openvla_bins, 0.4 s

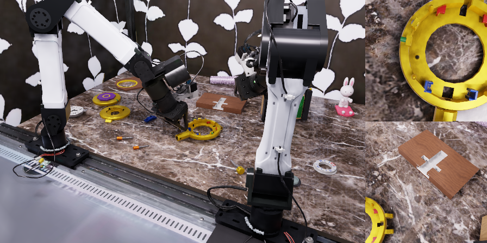R 184 -91 968, -24 16 96, 93 -26 28, 47. L -6 12 992, 41 64 65, 67 28 -69, 33. Camera 527, -1 -88 -48

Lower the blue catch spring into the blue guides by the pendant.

128 128 128 128 128 128 129 115 121 139 110 81 107 163
